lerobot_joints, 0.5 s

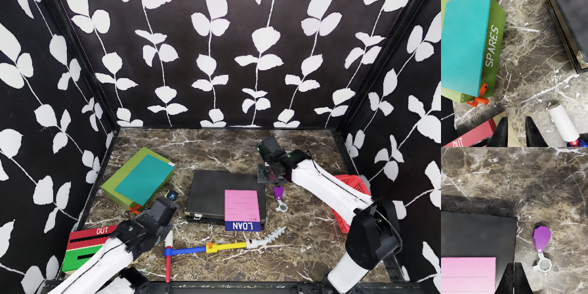R joints 32 98 81 -51 13 29, 359 -133 152, 43 0 -90, -1 -100 -1, 0. L joints -35 48 34 -47 -29 2, 213 260 124, 61 17 -78, -32 -84 -43, 20. Camera -114 51 893, 64 -1 -77, 0 -100 1
{"right_j1.pos": 32.2, "right_j2.pos": 97.8, "right_j3.pos": 81.2, "right_j4.pos": -50.9, "right_j5.pos": 13.0, "right_j6.pos": 28.8, "right_grip.pos": 0, "left_j1.pos": -34.6, "left_j2.pos": 48.2, "left_j3.pos": 34.4, "left_j4.pos": -47.5, "left_j5.pos": -28.7, "left_j6.pos": 1.8, "left_grip.pos": 22}

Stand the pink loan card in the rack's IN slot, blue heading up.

{"right_j1.pos": 32.2, "right_j2.pos": 97.8, "right_j3.pos": 81.2, "right_j4.pos": -50.9, "right_j5.pos": 13.0, "right_j6.pos": 28.8, "right_grip.pos": 0, "left_j1.pos": -64.6, "left_j2.pos": 46.6, "left_j3.pos": 28.4, "left_j4.pos": -41.7, "left_j5.pos": -51.5, "left_j6.pos": -2.6, "left_grip.pos": 28}
